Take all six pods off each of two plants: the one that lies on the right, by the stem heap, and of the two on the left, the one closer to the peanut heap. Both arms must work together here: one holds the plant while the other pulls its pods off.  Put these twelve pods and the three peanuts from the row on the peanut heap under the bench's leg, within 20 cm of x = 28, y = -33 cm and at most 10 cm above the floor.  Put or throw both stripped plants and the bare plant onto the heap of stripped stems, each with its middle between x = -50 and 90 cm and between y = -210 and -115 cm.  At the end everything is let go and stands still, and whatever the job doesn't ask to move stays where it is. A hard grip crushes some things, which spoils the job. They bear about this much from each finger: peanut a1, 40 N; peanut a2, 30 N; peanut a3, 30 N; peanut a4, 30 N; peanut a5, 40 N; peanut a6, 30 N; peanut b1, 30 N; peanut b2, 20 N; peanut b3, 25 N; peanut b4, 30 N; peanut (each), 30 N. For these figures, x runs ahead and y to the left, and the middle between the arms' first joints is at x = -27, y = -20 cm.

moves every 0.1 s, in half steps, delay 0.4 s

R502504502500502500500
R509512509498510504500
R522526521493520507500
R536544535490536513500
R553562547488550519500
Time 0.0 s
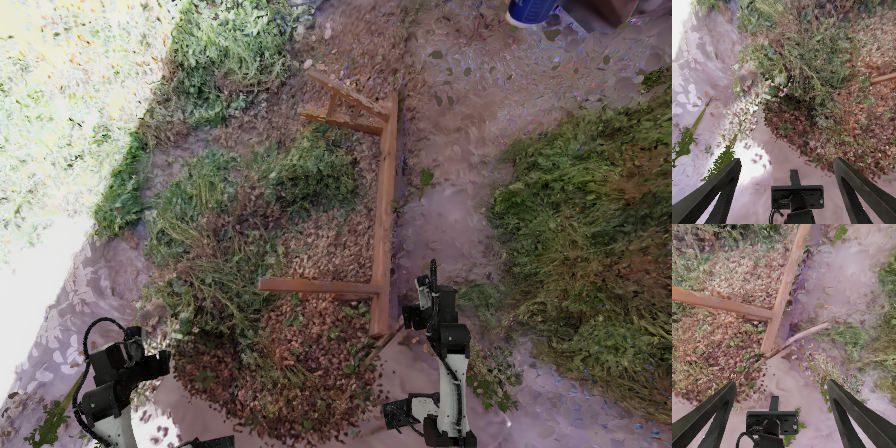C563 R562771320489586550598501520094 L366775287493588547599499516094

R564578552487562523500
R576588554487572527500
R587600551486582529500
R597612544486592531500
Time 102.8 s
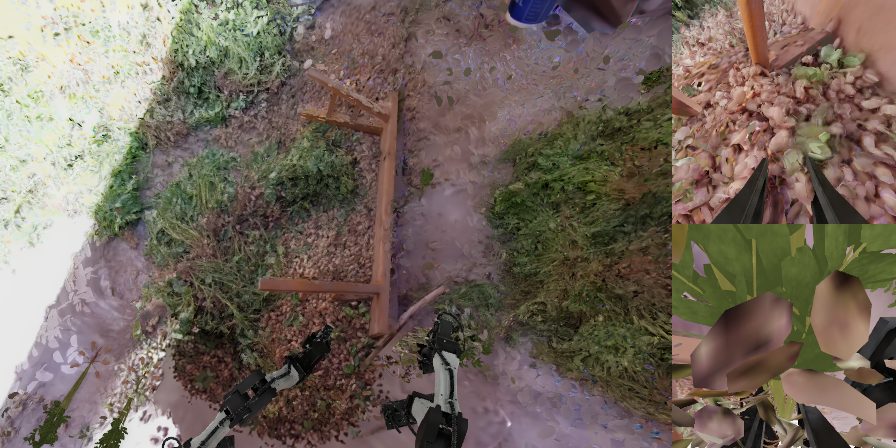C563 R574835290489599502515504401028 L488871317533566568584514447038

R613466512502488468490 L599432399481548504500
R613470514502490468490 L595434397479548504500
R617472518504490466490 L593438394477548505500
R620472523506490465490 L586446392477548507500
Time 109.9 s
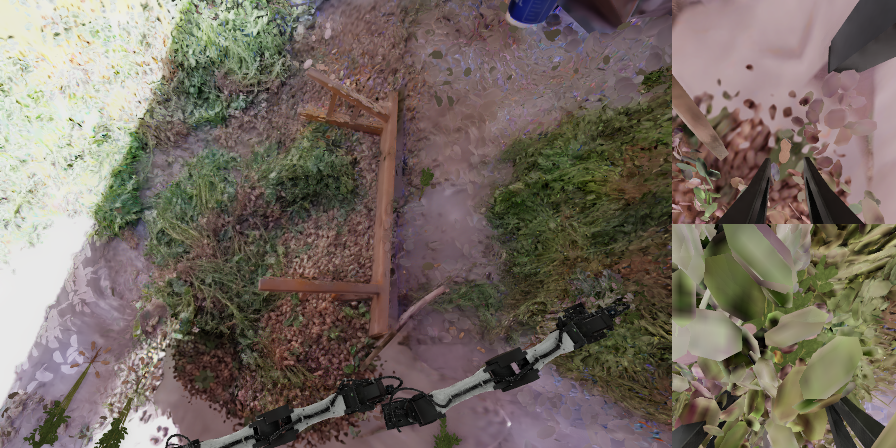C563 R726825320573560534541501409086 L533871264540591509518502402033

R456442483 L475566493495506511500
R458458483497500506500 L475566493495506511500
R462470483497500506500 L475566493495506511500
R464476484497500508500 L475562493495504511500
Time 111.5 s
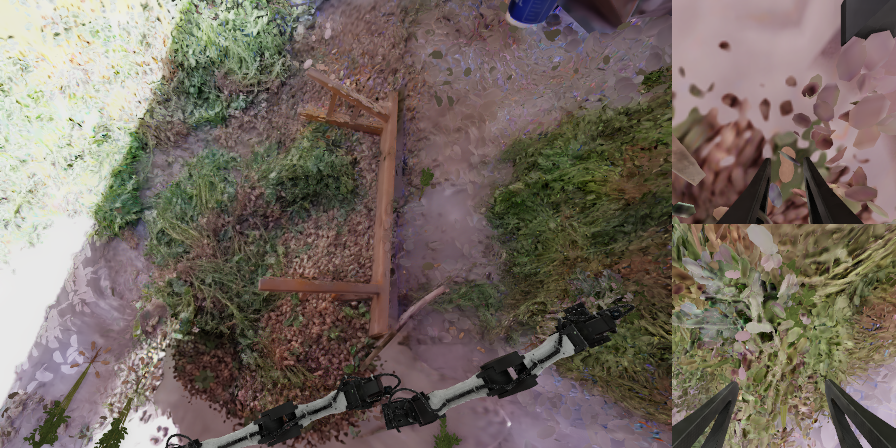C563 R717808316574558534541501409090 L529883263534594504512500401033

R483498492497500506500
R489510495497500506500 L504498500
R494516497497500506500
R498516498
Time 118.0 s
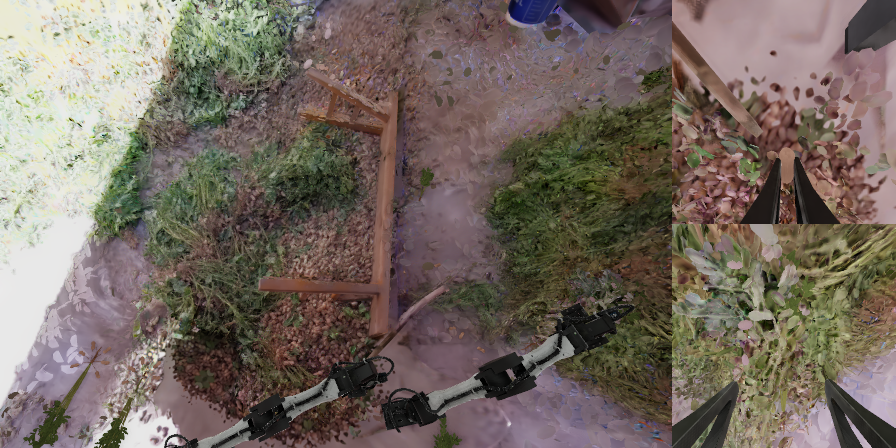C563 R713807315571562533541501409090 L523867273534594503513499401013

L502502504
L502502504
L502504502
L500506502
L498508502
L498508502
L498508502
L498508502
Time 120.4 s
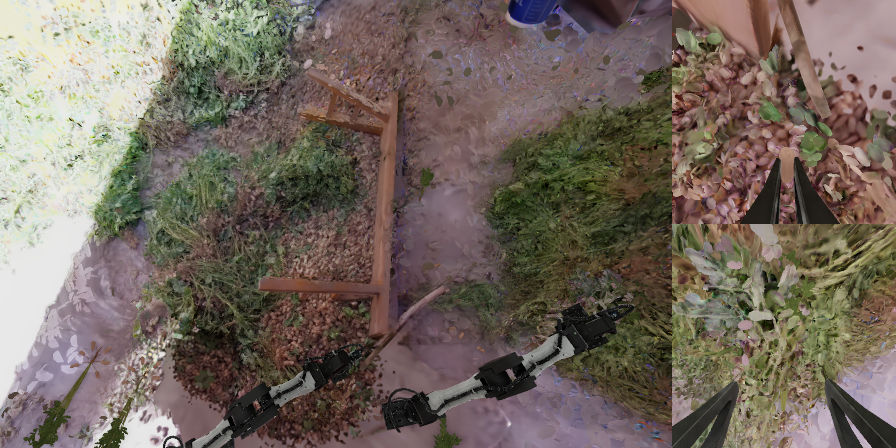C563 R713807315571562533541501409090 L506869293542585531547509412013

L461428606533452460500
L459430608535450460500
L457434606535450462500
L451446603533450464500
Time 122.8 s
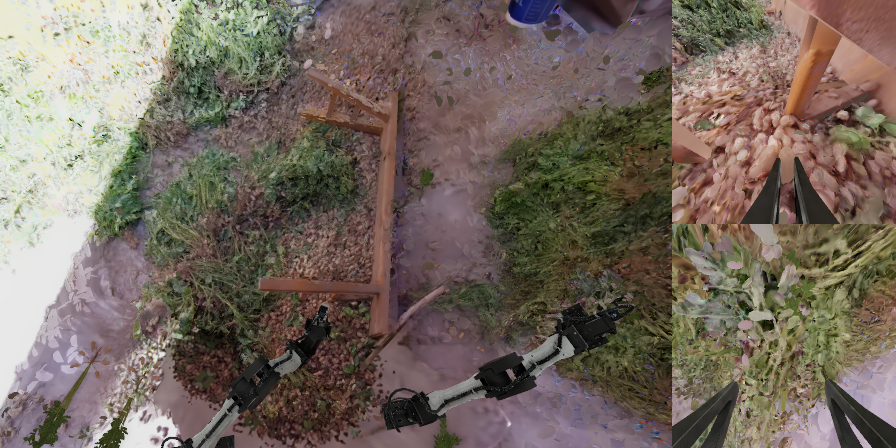C563 R713807315571562533541501409090 L489868342531545584593502464012

L485510510505492495500
L485506510505492495500
L485508508502494498500
L485510504
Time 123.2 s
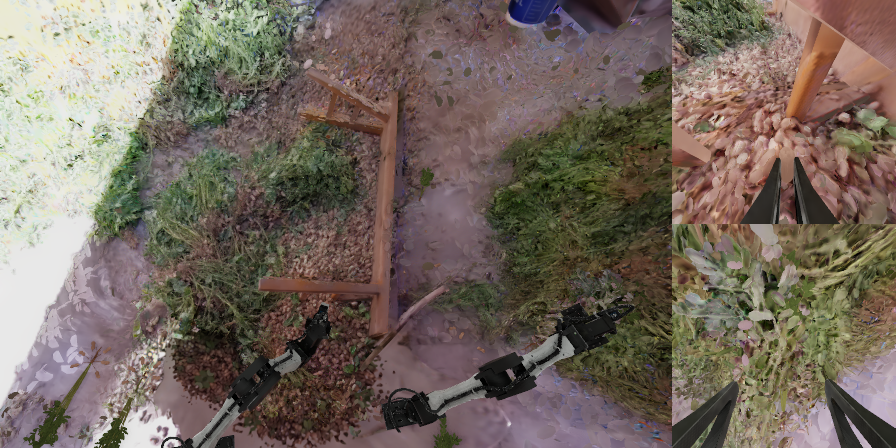C563 R713807315571562533541501409090 L489868343531545584593502465012

L485510504
L488510503
L488510503
L488512501
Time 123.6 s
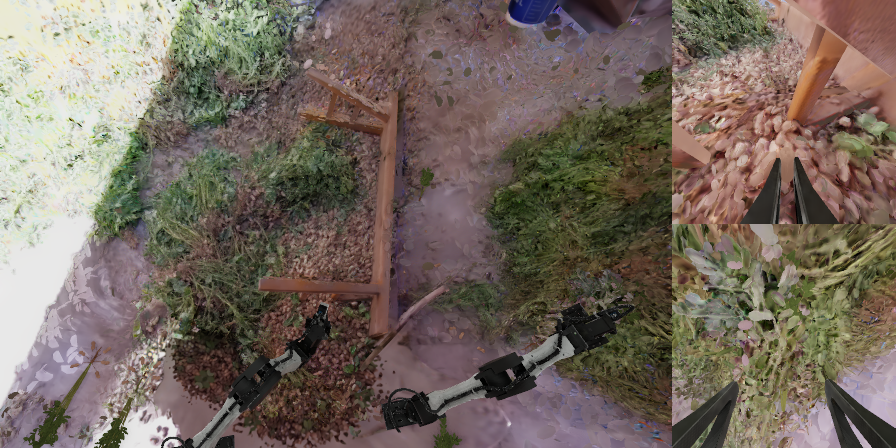C563 R713807315571562533541501409090 L489868343531542586594500466012

L488510501
L490510501
L490510501
L490510501
L490510501
L490510501
L492510499
R488512499500506504460 L490508499498498504520
R474524495501512508460 L490508499498498504520
R457546487500522516468 L489504493498498504512
R438558482501530522487 L486498486495498505500
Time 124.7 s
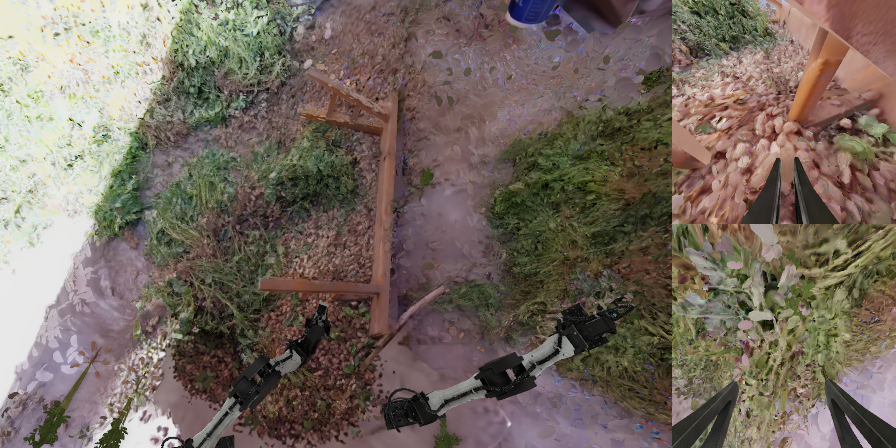C563 R713807315571562533541501409090 L489868344531541586594500466012

R429544483502536520493 L481476472495498505500
R430520481504540515500 L477456457495498505500
R434510478505542513500 L467444444490492503500
R435514472505544513500 L469432440488488497500
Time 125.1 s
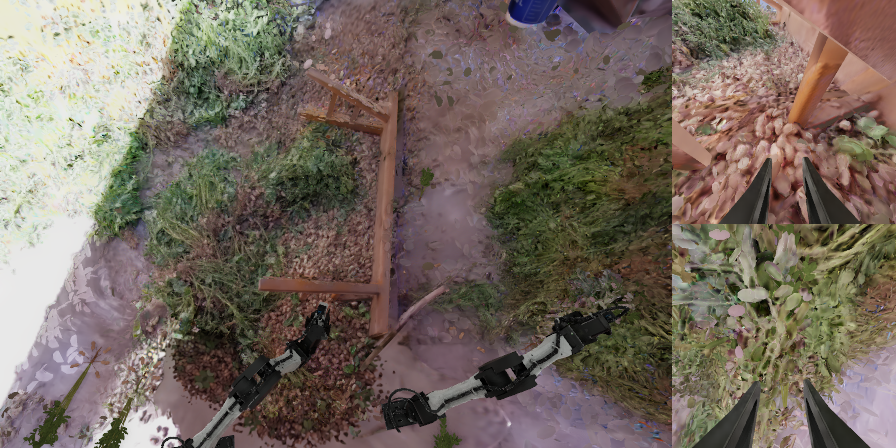C563 R711812314569565531539503408045 L489867344531540586594499467031

R435524468504544517500 L469426438483482488500
R431536467502544518500 L469420438482476482500
R427538467500544520500 L473412438481472477500
R420542466499544522500 L473412436481468476500
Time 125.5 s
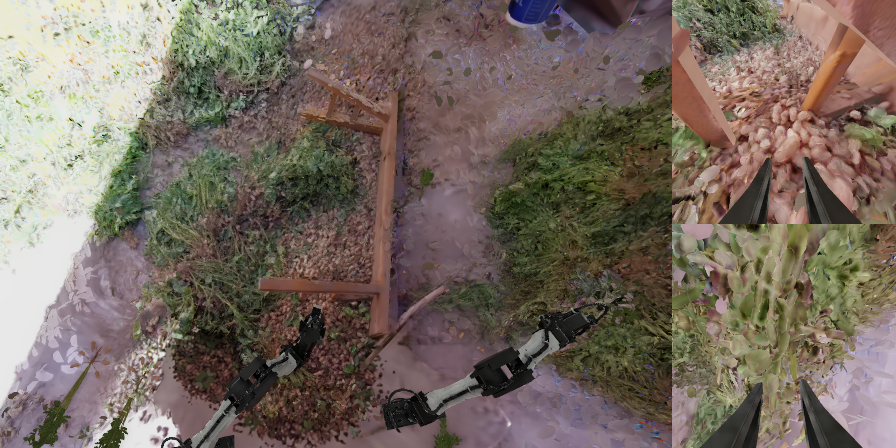C563 R699826314563575521524507403038 L480867339525545586596502471031

R418542466497544524500 L475410437481466474500
R416542464497544524500 L474412434481466474500
R416542462495544524500 L470418432479466475500
R413550457495544526500 L466424429479466475500
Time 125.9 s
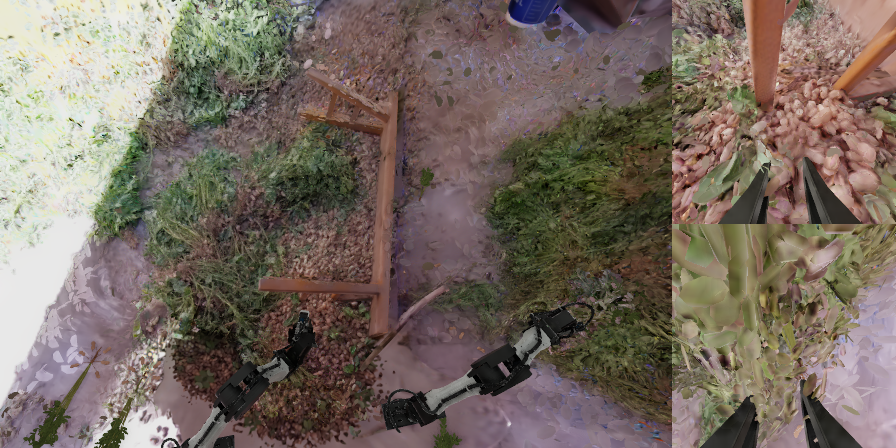C563 R692833313559580513508510401038 L469866332512555583599500485031

R411554457493544527500 L463430427477464477500
R409558457493542527500 L461434425476464479500
R407564456490542529500 L457436426476464479500
R403572454490542531500 L451438426474464479500
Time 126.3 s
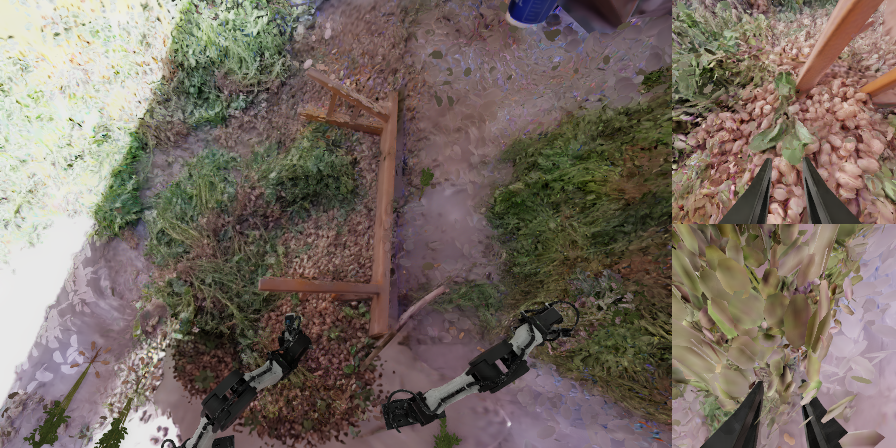C563 R683842312552585505490512401038 L458860325499564577600494507031

R401578454488542533500 L447442423474464479500
R397588453487540537500 L451444420472464479500
R395596453488534535500 L454448416470466478500
R391600453486526533500 L456450414469466476500
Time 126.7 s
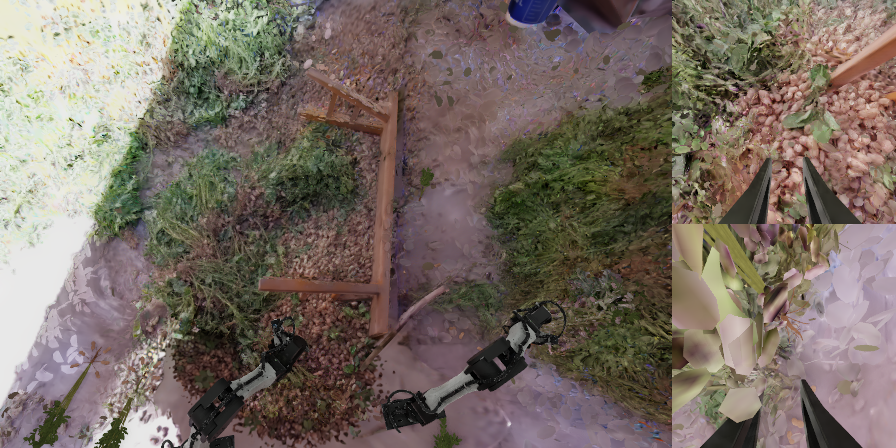C563 R673850310542591499471513405038 L447854316486574565595491531031

R393598455487518525500 L454452412467466476500
R402594462490512517500 L453452410467466476500
R421578470493508511500 L455454408466466478500
R436564476493506509500 L455454406466466478500
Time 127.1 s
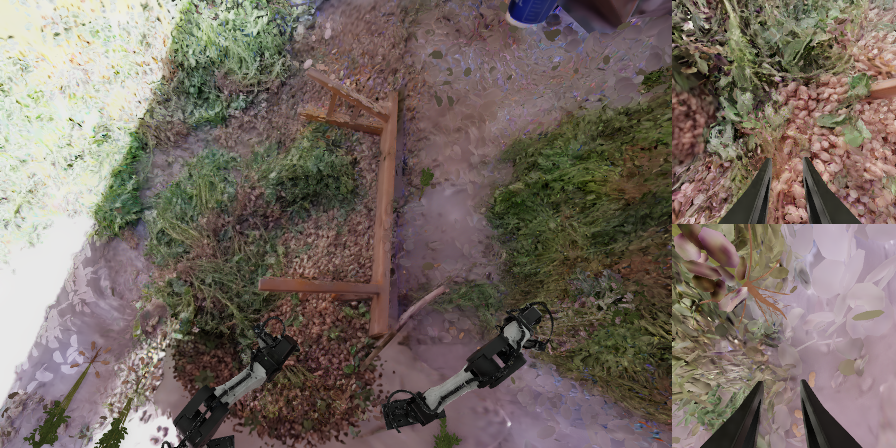C563 R667857309535594495456511411038 L437850310477581554586491550031

R456542481493506507500 L455456406466466478500
R464528480493506507500 L453456404466466478500
R465522476491506509500 L451464409475466477540
R461520471491504511500 L448470415481464477540
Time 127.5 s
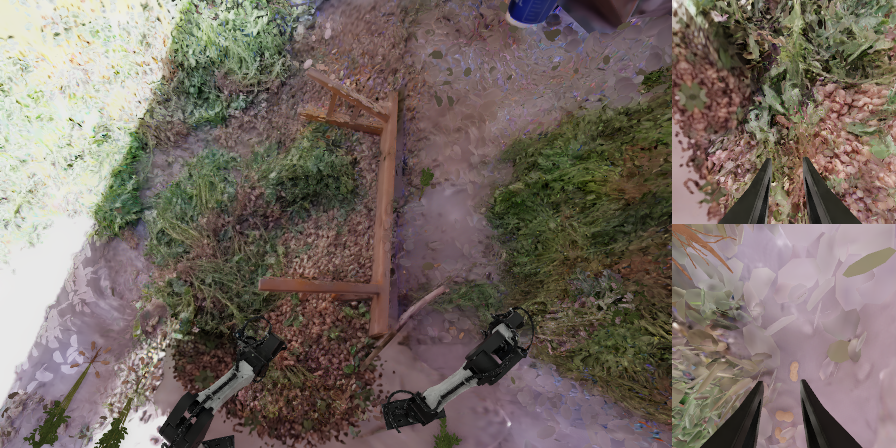C563 R654871305527596490451505413038 L424846301472589535571494570031

R459522469488504513500 L447478423489464478535
R458522467488504515500 L449482435494464479515
R465516472488504513500 L451484442498464480507
R471512476491502511500 L452484448500464480500
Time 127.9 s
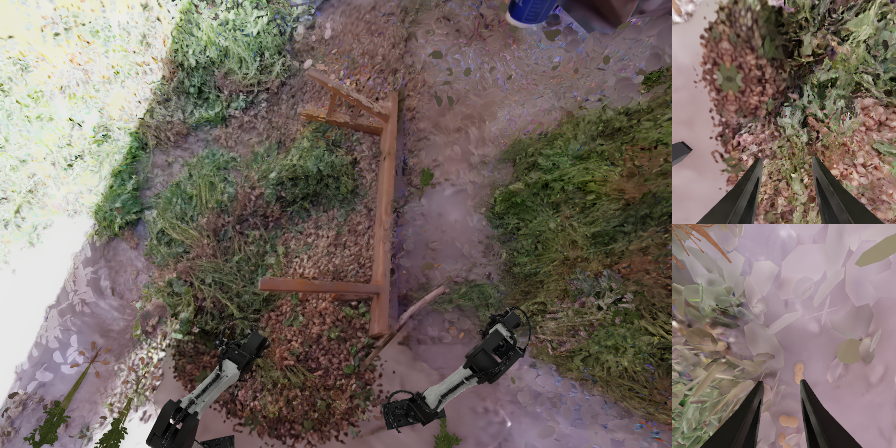C563 R654872307529595492450508414038 L411843292472594517553500585060

R478508483491500507500 L453486452502464480500
R485504488493500505500 L455488456504464480500
R495502493 L456490460507466479500
R500500496 L456490466509466479500
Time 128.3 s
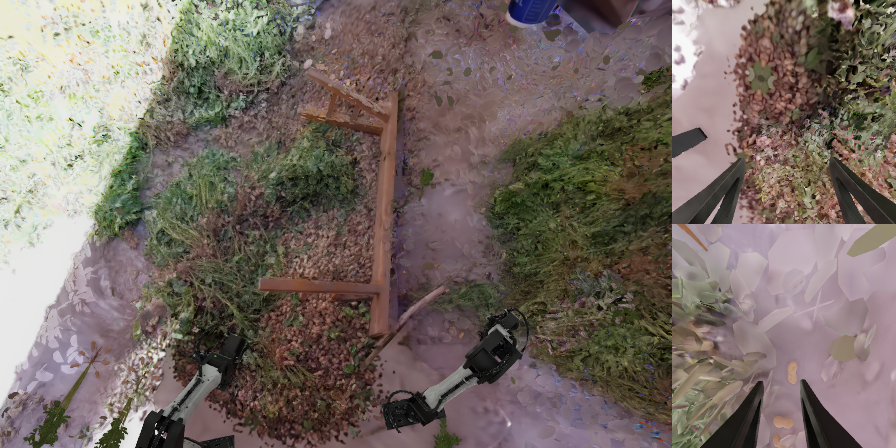C563 R651874305526596490449505414038 L397844284472596507532502595085

R504498498 L457490473513466479500
R506496499 L458490479514468482500
R508496501 L458492481514470482500
R508496501 L458492485514472484500
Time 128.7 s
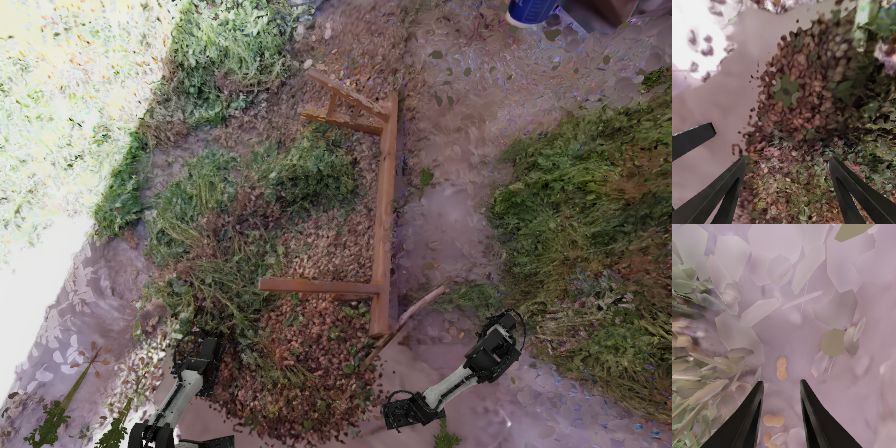C563 R648875303523597488449501414038 L383845277474597498508504600085

R508496501 L455492487514474484500
R508496501 L457492489516474484500
R508496501 L455494490516474484500
R506496501 L455496490516476486500
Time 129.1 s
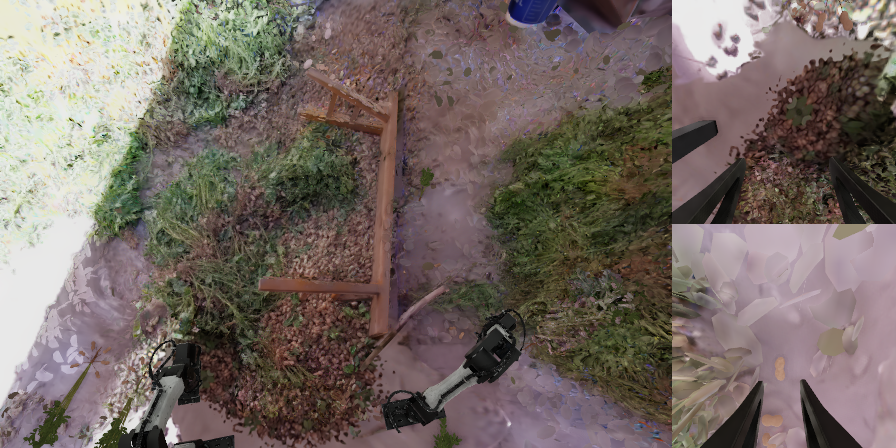C563 R648875303522597487449500414038 L369847271479597493481503598085

R506498503 L455498492514476486500
R506498503 L452500498514476486500
R505498505 L447498506516476488500
R504498502 L440492513517476490500
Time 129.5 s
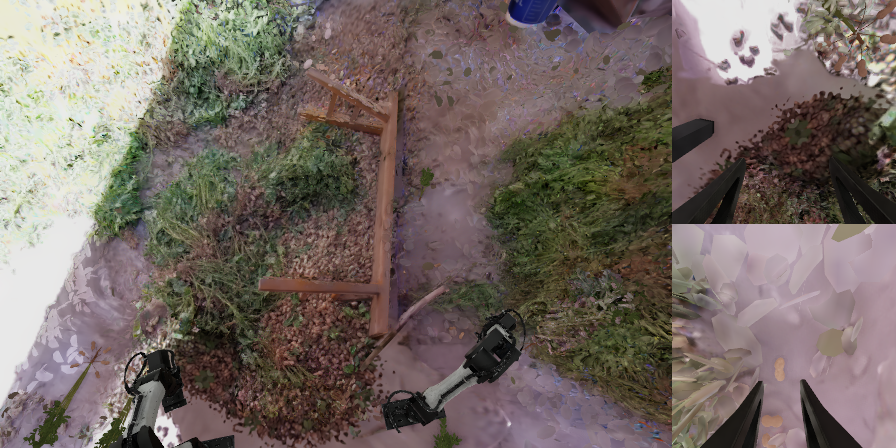C563 R648875303523597487449500414038 L358847266483598491461502592085

L438494517519478492500
L438498517521478492500
L438504517523482493500
L438508517525484493500
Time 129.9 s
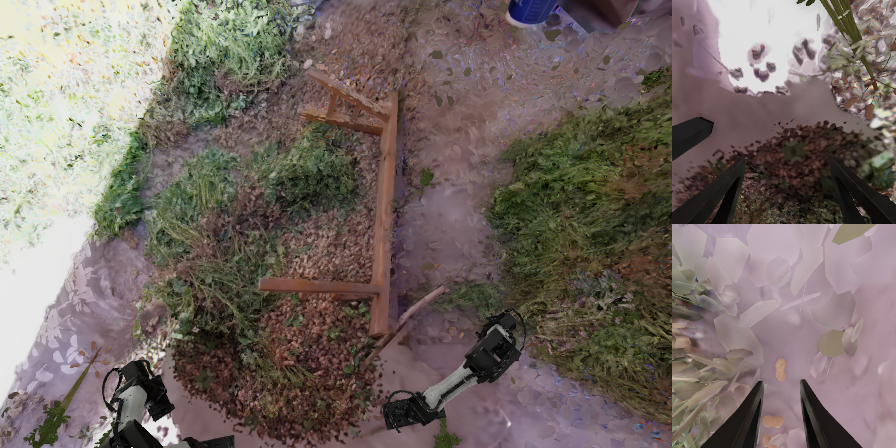C563 R649875303523596487449501414038 L345850259491599487439505579085

L435510520525486495500
L435512522527488495500
L430512526529488497500
L428512526529488497500
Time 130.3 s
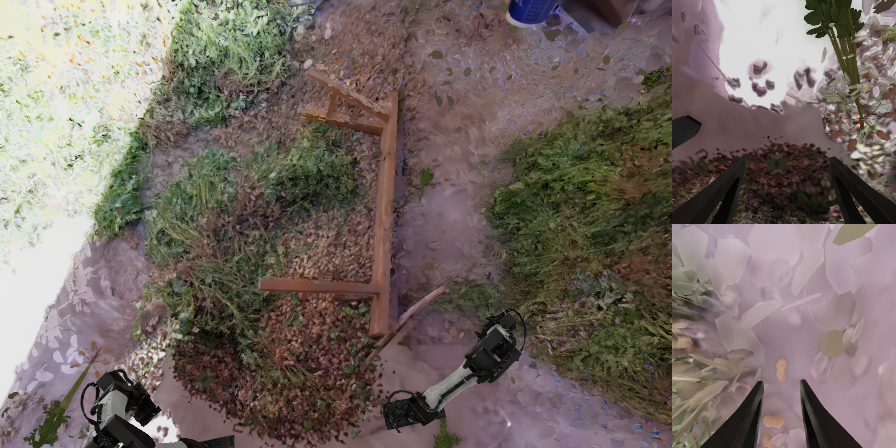C563 R649875303523596487449501414038 L332854254497599488424506565085

L426512525528488499500
L426512527528488499500
L428512528528486499500
L432508528526488499500
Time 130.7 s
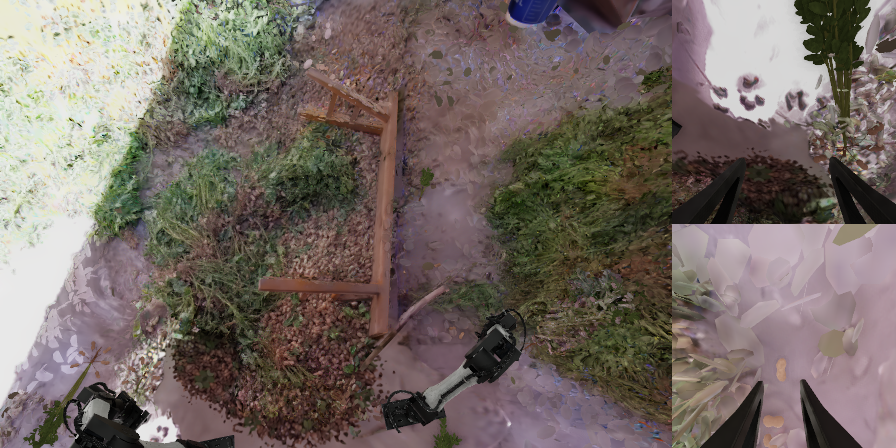C563 R649875303523596487449501414038 L321860249502600492415506553085

L451498534524494499500
L459494537522496501500
L465490538522496501500
L467492538520496500500
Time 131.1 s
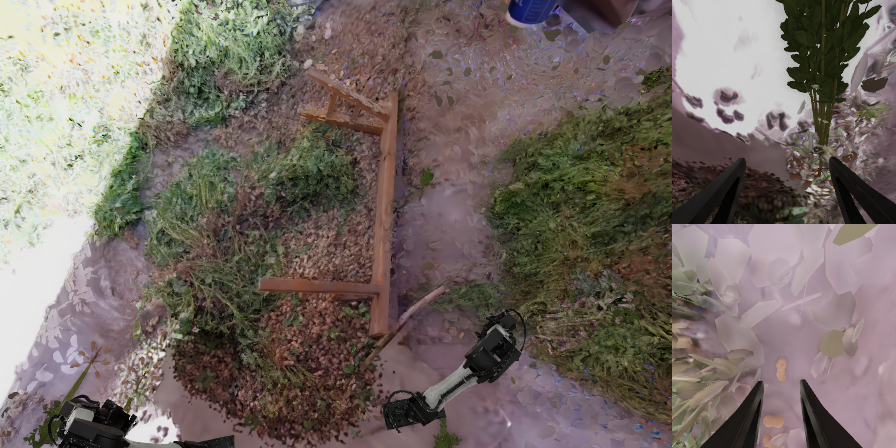C563 R649875303523596487449501414038 L308866246504600498409505541085

L471490537520496498500
L477488538518496498500
L483484540518498498500
L489484541516498498500
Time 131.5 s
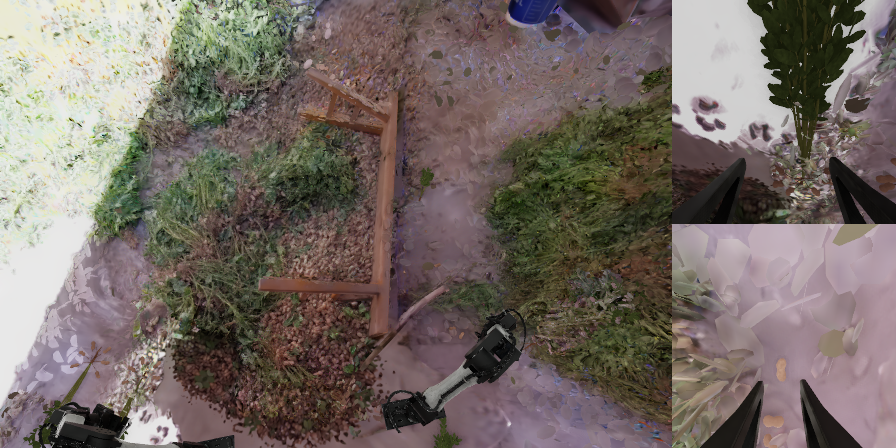C563 R649875303523596487449501414038 L302869244505600502407504536085

L491482541516500498500
L491484539517500496500
L491482539517500496500
L499480540515500496500
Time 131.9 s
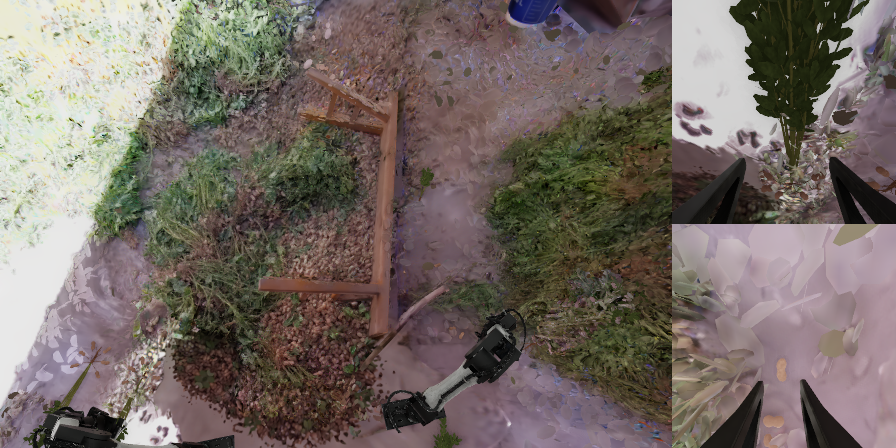C563 R649875303523596487449501414038 L297871243504600505405502531085

L507478541515502496500
L511476542515504496500
L511476544515504496500
L511476542513504495500
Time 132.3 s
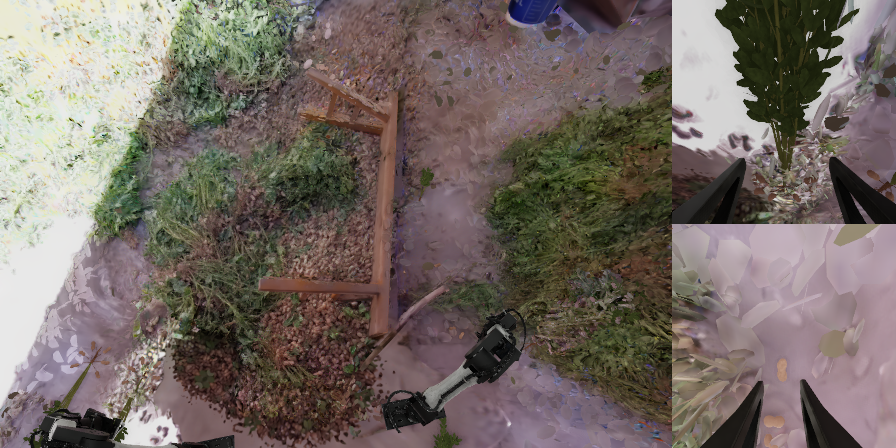C563 R649875303523596487449501414038 L293872242503600506404501528085

L511476542513504495500
L510478537512504497500
L506480531510504499500
L503482525506504501500
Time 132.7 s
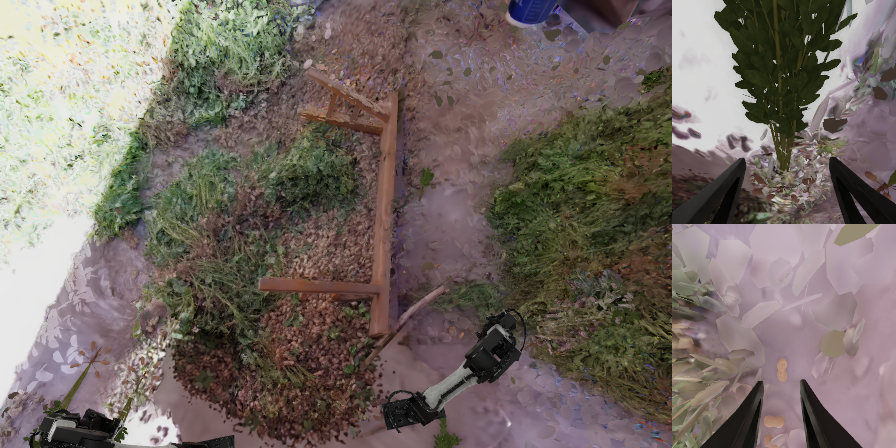C563 R649875303523596487449501414038 L293873242504600507404502528085

L498482516
L493484505
L490484501
L490486499
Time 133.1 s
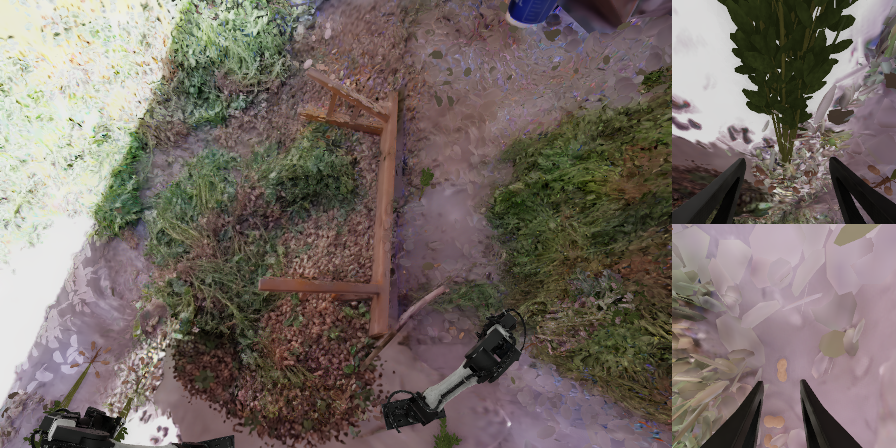C563 R649875303523596487449501414038 L294872245506599511404503528085

L492488499
L494492497
L496498498
hold
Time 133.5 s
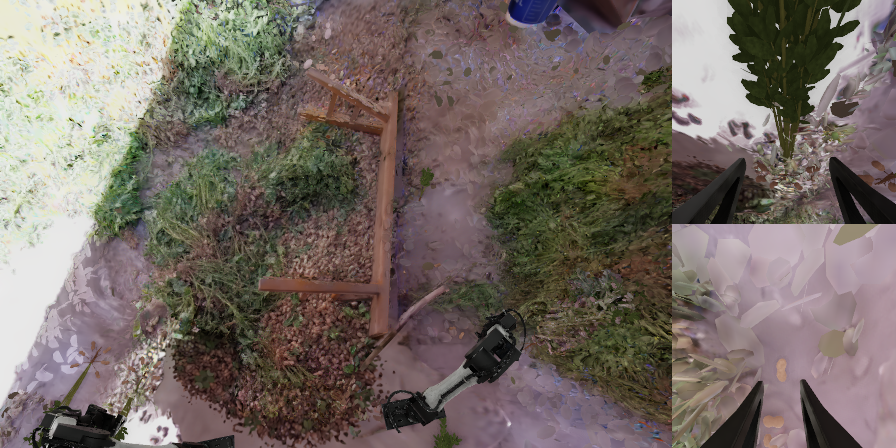C563 R649875303523596487449501414038 L295871247508599512404504529085

hold
hold
hold
hold
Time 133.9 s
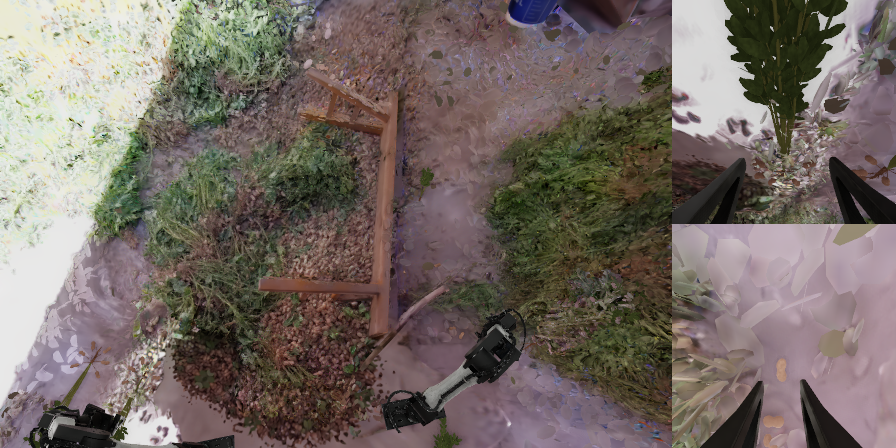C563 R649875303523596487449501414038 L294869247506599512404502529085

hold
R500504500500500500494
R500510500500500500494
R500518500
R500526498500502500500
R498530498
R497534496
R497528496
R497526496
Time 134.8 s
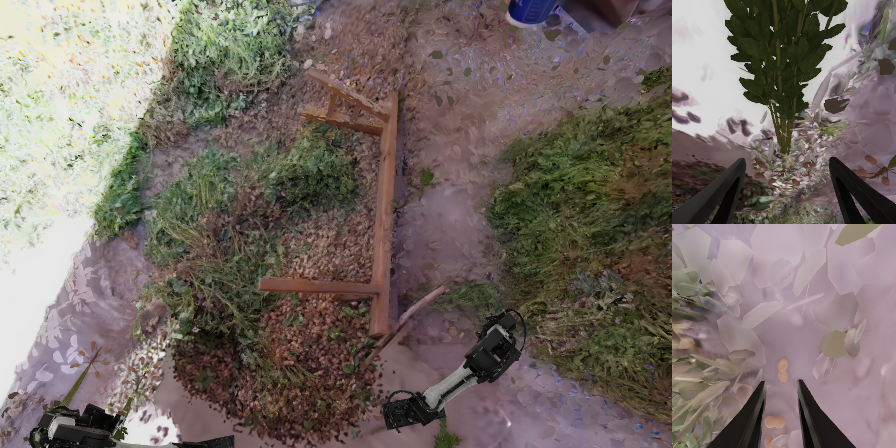C563 R649875303524596488449502414032 L294869247506599512404502529085

R497526496500504502500
R496526498
R496522498
R496516498
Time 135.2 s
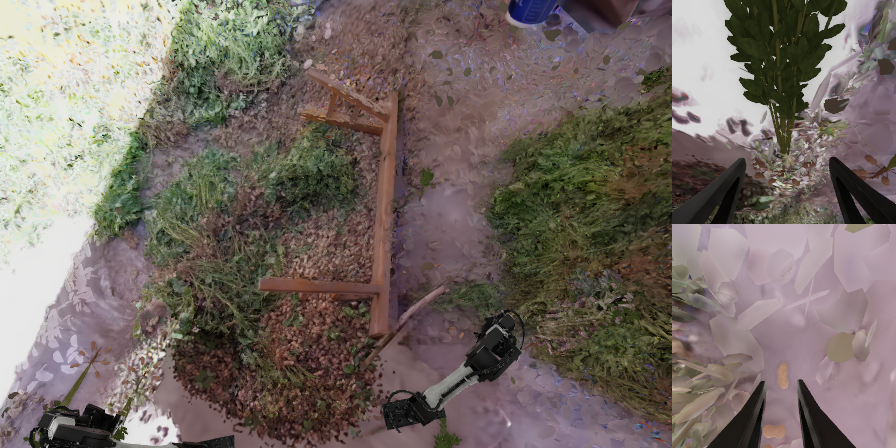C563 R649878303524596488449502414032 L294869247505599512404502529085

R500512500
R498510500
R498510500
R500506500
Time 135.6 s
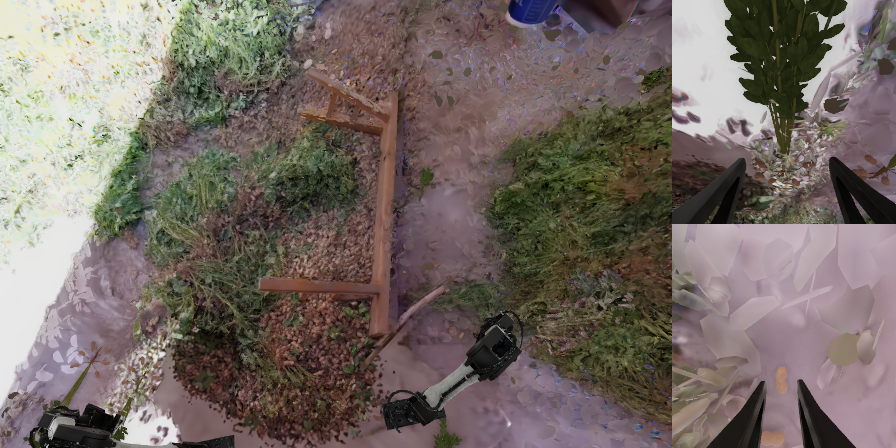C563 R649880303524596487449501414032 L294869247505599512404502529085

hold
R504498502
R504498502
R504498502
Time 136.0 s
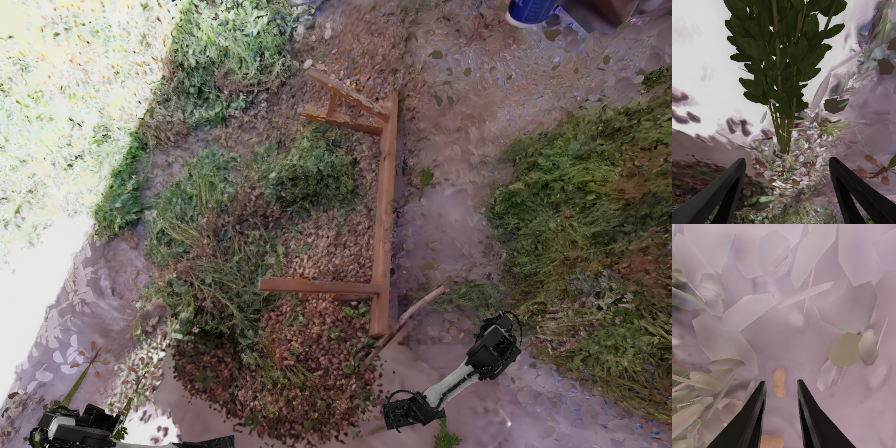C563 R648882303523596487448501415032 L294869247505599512404502529085

R504498502
R504498502
R504498502
R504498502
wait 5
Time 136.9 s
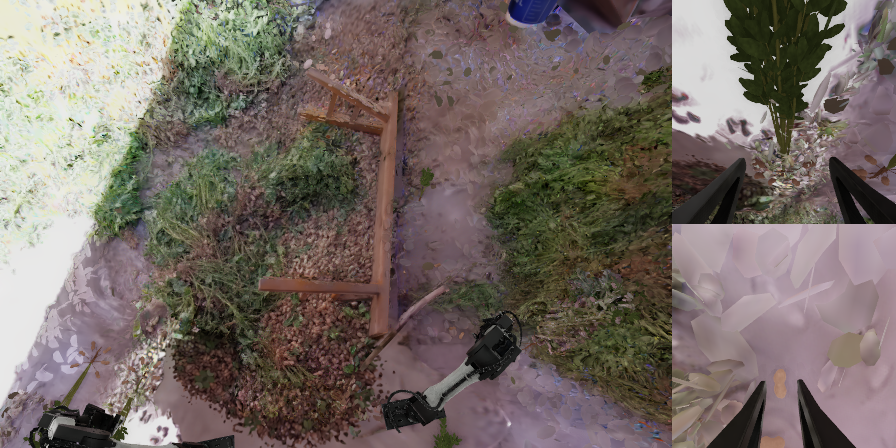C563 R648882303523596487447501415032 L294869247505599512404502529085

R498504500
R498508502
R498512502
R498514502
R500514504
R502512504
R502512504
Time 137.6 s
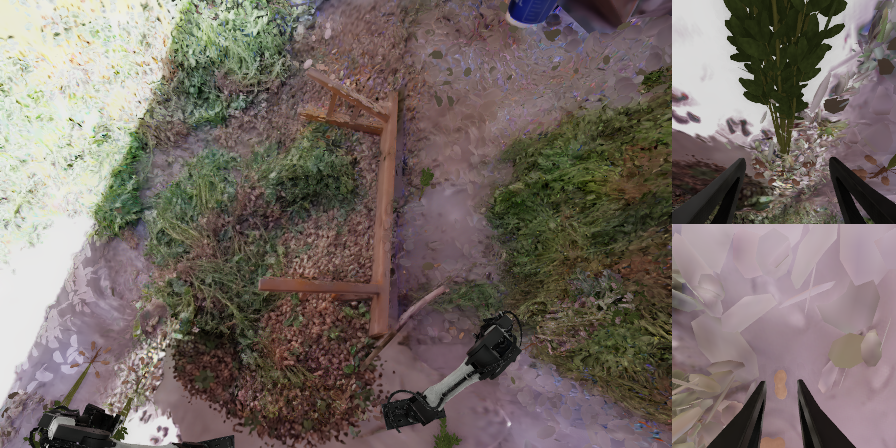C563 R648882303523596487447501415032 L294869247505599512404502529085

R500500500
R500500500
hold
hold
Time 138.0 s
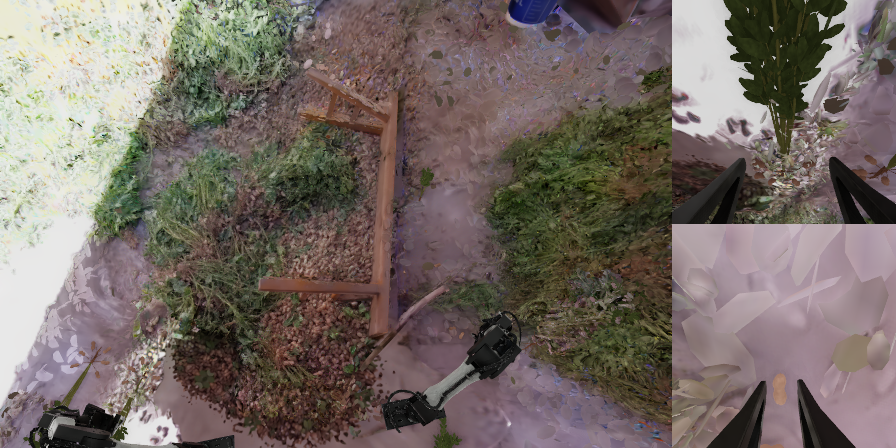C563 R648884303523596487447501415032 L294869247505599512404502529085

R500500500500500500495
R500500500500500500495
R500500500500500500494
R500500500500500500494
R500500500500500500494
R500500500500500500494
R500500500500500500494
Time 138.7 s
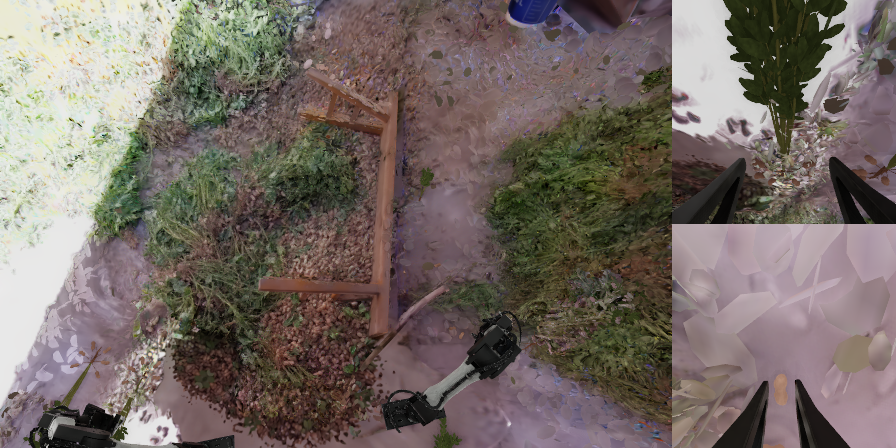C563 R649884303523596487447501415028 L294869247505599512404502529085

R500500500500500500494
R500500500500500500494
R500500500500500500495
hold
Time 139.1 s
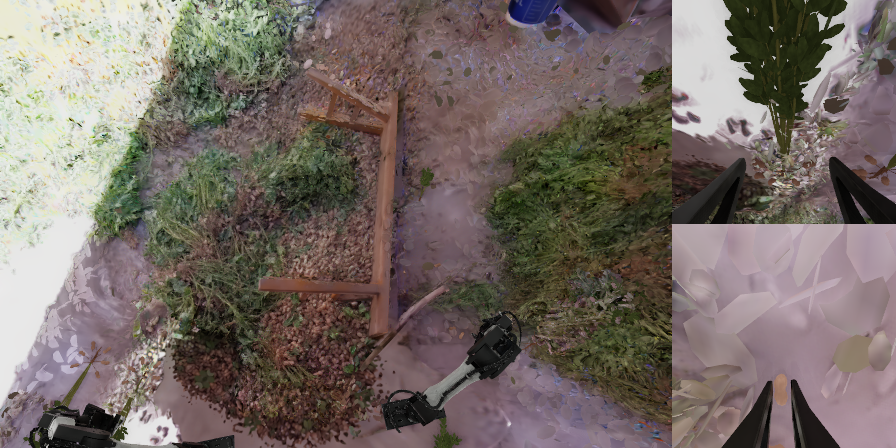C563 R649884303523596487447501415019 L294869247505599512404502529085

hold
hold
hold
R496472502
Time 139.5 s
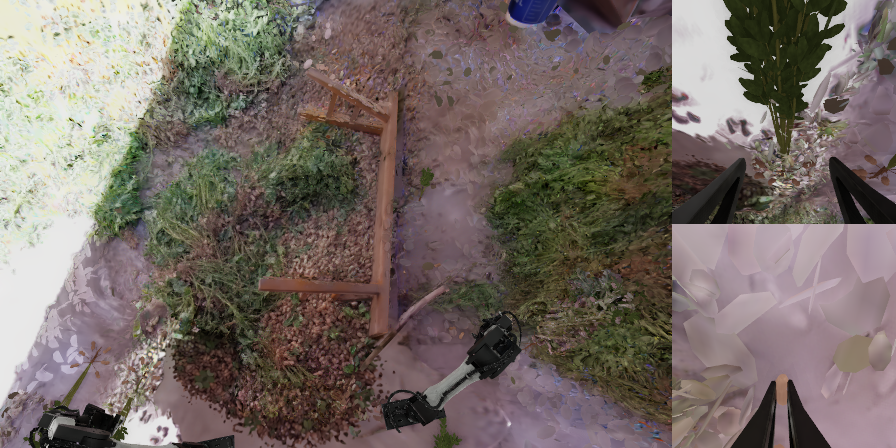C563 R649884303523596487447501415011 L294869247505599512404502529085

R492442501
R471408507
R452376512
R446380512
R442404509
R450448494493500505500
R460476483491502507500
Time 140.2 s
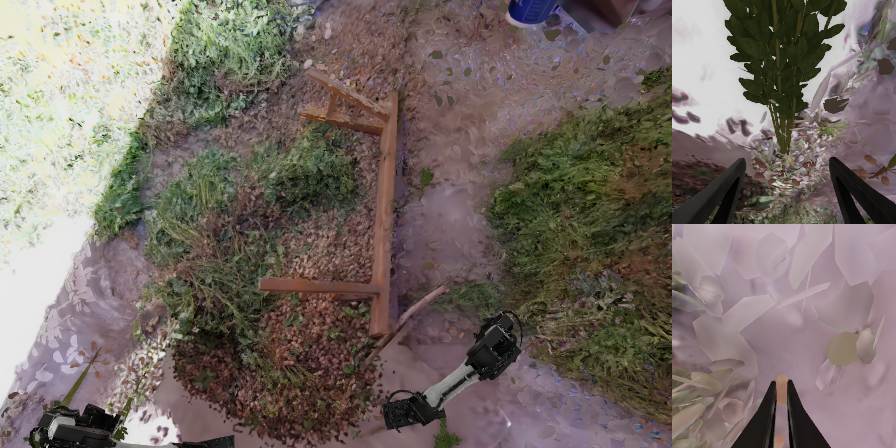C563 R648881302522596486447500415011 L294869247505599512404502529085

R468484482493502507500
R476484485496500503500
R479482489
R479482489
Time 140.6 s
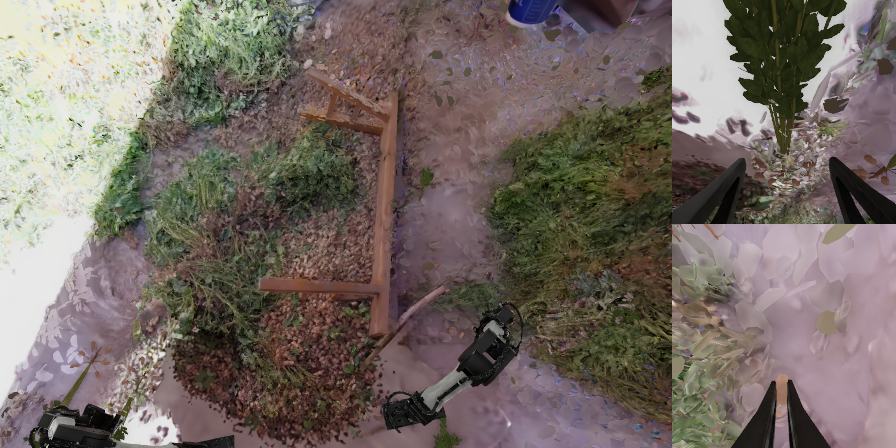C563 R644866307526596490447505415011 L294869247505599512404502529085

R486480496
R494484499
R498492500
R498500496
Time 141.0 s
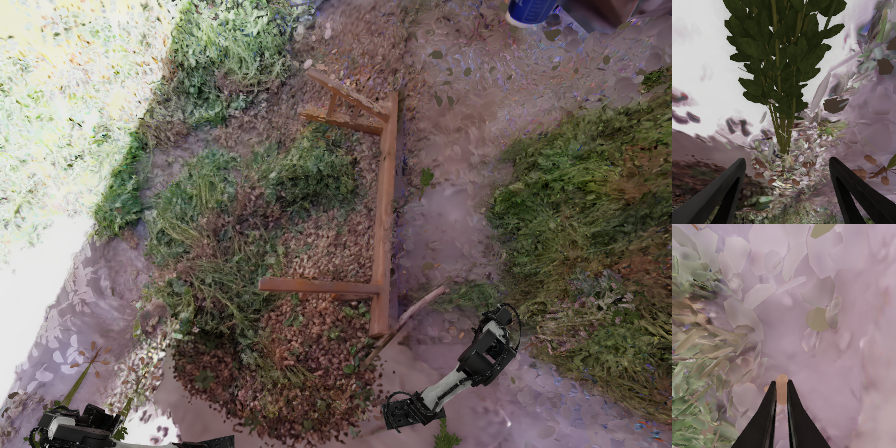C563 R642866305523597487447501416011 L294869247505599512404502529085

R498502496
hold
hold
hold
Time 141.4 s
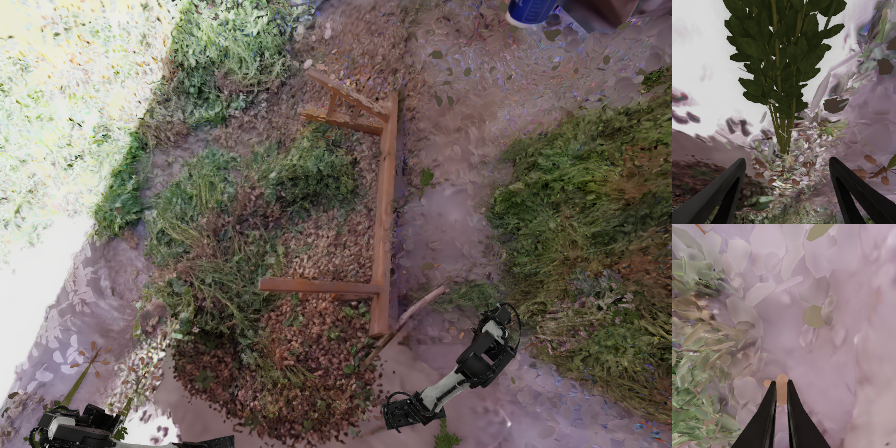C563 R641864305523596488447502415011 L294869247505599512404502529085

R492500501500496498500
R483498504500490498500
R462492512503478492500
R451484524509466489500
R442478533512456483500
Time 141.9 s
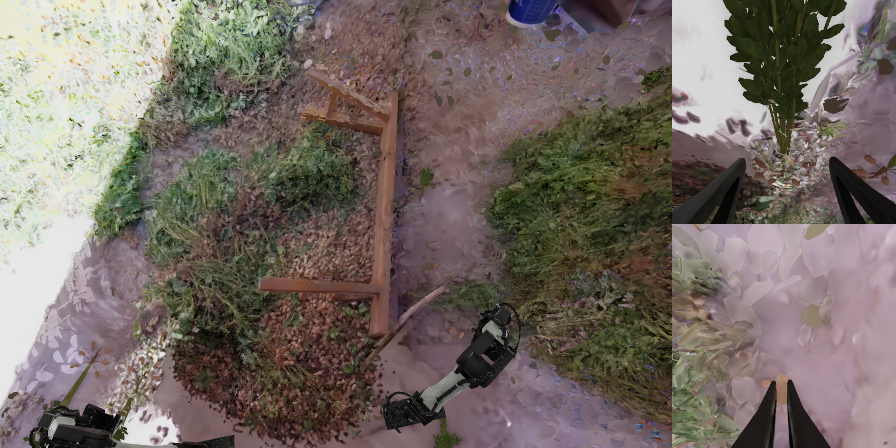C563 R640864304522597487447501415011 L294869247505599512404502529085

R445474542516450482500
R446474546517448480500
R448472546517448480500
R448470546519448480500
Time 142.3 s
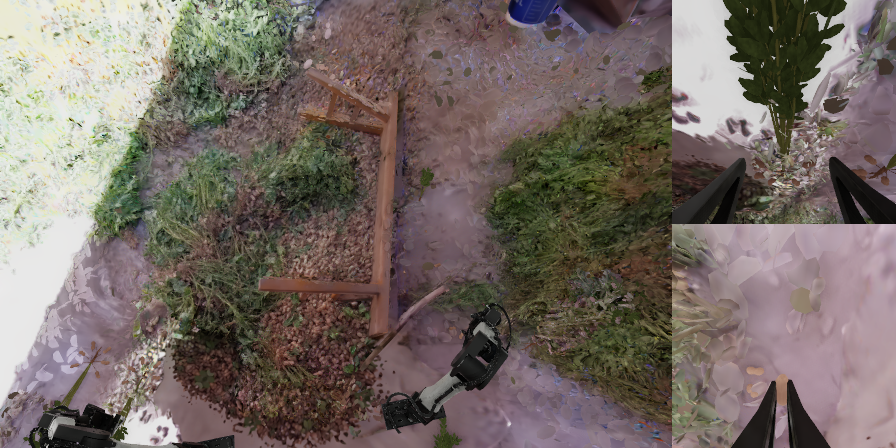C563 R630863303523597488456499410011 L294869247505599512404502529085

R446470546518450482500
R444468546518450482500
R442466547518450482500
R440466547516452482500
